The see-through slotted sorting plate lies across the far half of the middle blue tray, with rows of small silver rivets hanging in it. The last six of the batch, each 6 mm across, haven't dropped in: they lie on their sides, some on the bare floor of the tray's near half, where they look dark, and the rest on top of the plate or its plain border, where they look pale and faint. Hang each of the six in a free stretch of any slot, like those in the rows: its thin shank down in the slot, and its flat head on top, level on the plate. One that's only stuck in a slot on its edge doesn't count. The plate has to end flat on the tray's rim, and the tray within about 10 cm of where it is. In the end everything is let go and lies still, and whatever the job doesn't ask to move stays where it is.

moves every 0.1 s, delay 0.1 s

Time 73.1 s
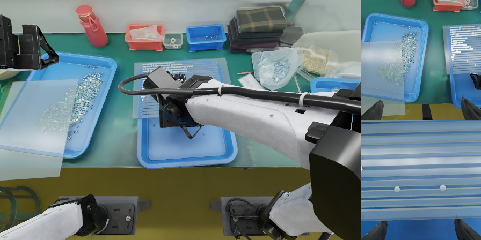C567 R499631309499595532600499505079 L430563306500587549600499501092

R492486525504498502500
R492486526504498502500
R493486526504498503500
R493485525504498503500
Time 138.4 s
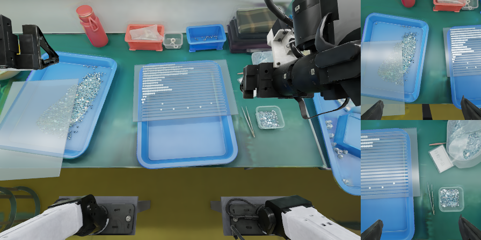C567 R547589309498588547600501503089 L430563306500587549600499501092

R511499498500500499500
R511499499
R509497502
R507496503
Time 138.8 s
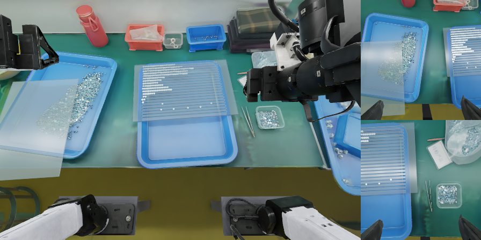C567 R549590308498589545600500503089 L430563306500587549600499501092

R506496503
R506496503
R506496503
R506496503
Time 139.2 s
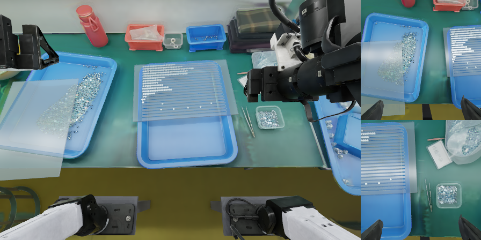C567 R550590308498589545600500503089 L430563306500587549600499501092

R505496503
R503497503
R502498503
R501498503
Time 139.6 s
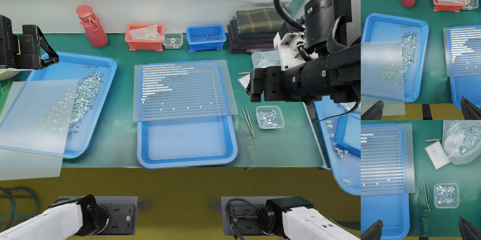C567 R551589308499589546600500503089 L430563306500587549600499501092

R500498502
hold
hold
hold
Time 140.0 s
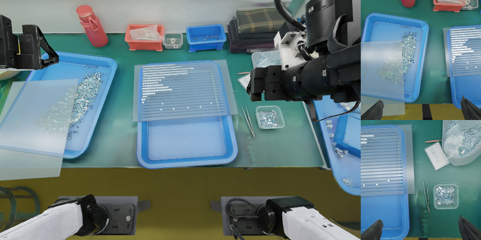C567 R551589308499589546600500503089 L430563306500587549600499501092

hold
hold
hold
hold
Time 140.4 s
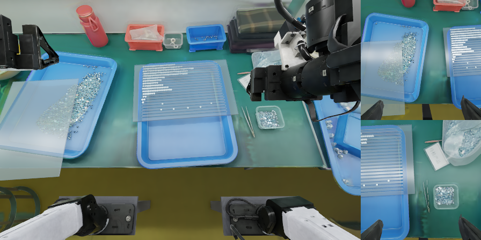C567 R551589308499589546600500503089 L430563306500587549600499501092

hold
hold
hold
hold
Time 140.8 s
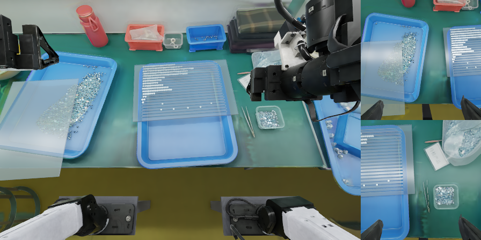C567 R551589308499589546600500503089 L430563306500587549600499501092

hold
hold
hold
hold
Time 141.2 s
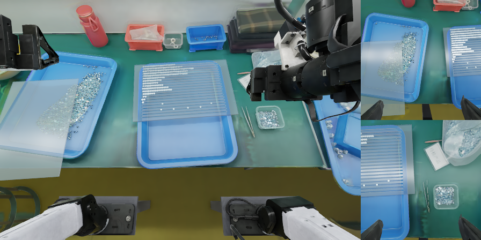C567 R551589308499589546600500503089 L430563306500587549600499501092

done
